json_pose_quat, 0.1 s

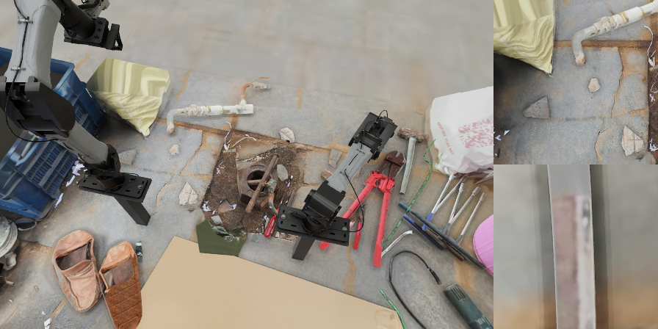R 502 -533 14, 30 -6 -95, -19 -98 0, 41. L 280 355 617, 46 1 -89, -1 -100 -2, 92. Camera -349 -194 1192, 50 11 -86, 22 -98 0
{"right": {"position": [0.502, -0.533, 0.014], "rotation": [0.013, 0.984, -0.094, 0.153], "gripper": 0.041}, "left": {"position": [0.280, 0.355, 0.617], "rotation": [0.006, -0.972, 0.007, -0.235], "gripper": 0.092}}

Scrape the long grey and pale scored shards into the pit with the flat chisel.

{"right": {"position": [0.505, -0.534, 0.017], "rotation": [0.014, 0.984, -0.090, 0.156], "gripper": 0.040}}
